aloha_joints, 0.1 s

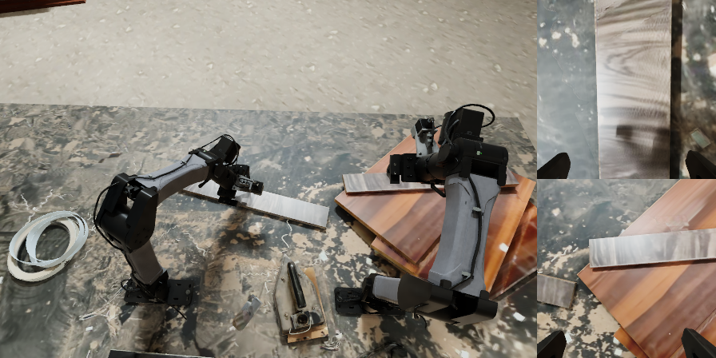R joints -13 76 99 -85 -5 -12, 271 -360 300, 46 -1 -89, 0 -100 1, 92. L joints -29 104 72 -40 18 75, 321 85 64, 10 -40 -91, -95 24 -21, 92. Camera -116 -23 897, 51 2 -86, 4 -100 0
[-0.499, 1.808, 1.257, -0.707, 0.322, 1.305, 1.00, -0.234, 1.331, 1.724, -1.486, -0.090, -0.213, 1.00]

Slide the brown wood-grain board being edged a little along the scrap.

[-0.499, 1.817, 1.243, -0.683, 0.321, 1.300, 1.00, -0.234, 1.331, 1.724, -1.486, -0.090, -0.213, 1.00]
